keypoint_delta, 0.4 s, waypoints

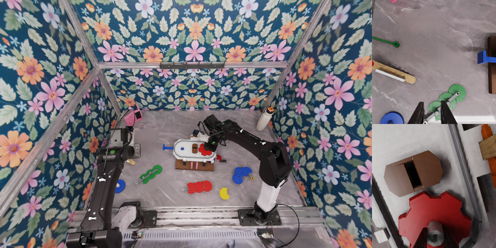R 123 770 458, -25 96 13, 42 -2 91, 18. L -258 670 385, -1 82 57, 100 -1 2, 20. Camera 883, 0 77 64, 100 0 0

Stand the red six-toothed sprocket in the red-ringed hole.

R500503501504499511492500485 L500500500505500500496500500
